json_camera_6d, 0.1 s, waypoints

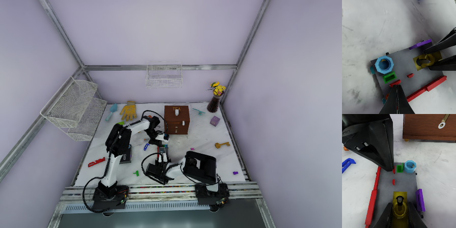R -52 300 886, -3 -28 96, 100 -5 2, 21. L -80 238 934, 43 81 40, -30 55 -78, 1. Camera 904, 0 -63 -78
{"right": {"position": [-0.052, 0.300, 0.886], "rotation": [-0.043, -0.958, -0.283, 0.999, -0.051, 0.020], "gripper": 0.021}, "left": {"position": [-0.080, 0.238, 0.934], "rotation": [0.851, -0.211, -0.480, -0.304, 0.547, -0.780], "gripper": 0.001}}

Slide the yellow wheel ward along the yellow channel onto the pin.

{"right": {"position": [-0.053, 0.289, 0.892], "rotation": [-0.031, -0.954, -0.299, 0.999, -0.038, 0.017], "gripper": 0.020}, "left": {"position": [-0.093, 0.256, 0.953], "rotation": [0.887, -0.167, -0.430, -0.291, 0.521, -0.802], "gripper": 0.002}}
